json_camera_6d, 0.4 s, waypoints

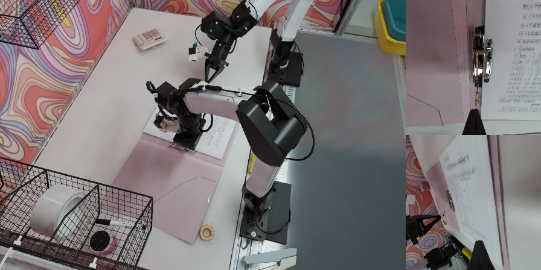R 18 -197 961, -40 88 24, 38 -8 92, 0. L -36 29 841, 2 51 86, 38 -80 46, 0. Camera 810, 0 -51 -86
{"right": {"position": [0.018, -0.197, 0.961], "rotation": [-0.833, -0.465, 0.302, 0.378, -0.079, 0.922], "gripper": 0.000}, "left": {"position": [-0.036, 0.029, 0.841], "rotation": [-0.925, -0.319, 0.208, 0.380, -0.800, 0.464], "gripper": 0.000}}

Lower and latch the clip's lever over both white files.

{"right": {"position": [0.018, -0.197, 0.961], "rotation": [-0.833, -0.464, 0.302, 0.377, -0.078, 0.923], "gripper": 0.000}, "left": {"position": [-0.032, 0.029, 0.848], "rotation": [-0.927, -0.312, 0.210, 0.375, -0.801, 0.466], "gripper": 0.000}}
